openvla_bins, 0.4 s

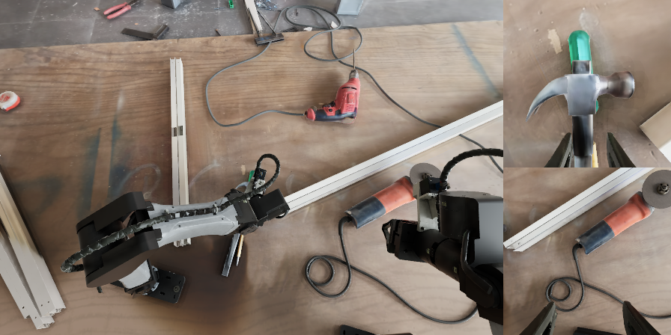R 305 128 546, 2 -4 100, 99 12 -2, 62. L -9 105 801, 1 -9 100, 95 31 2, 34. Camera 814, 0 -42 -91

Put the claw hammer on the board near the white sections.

128 128 128 128 128 128 169 128 128 131 127 127 127 93
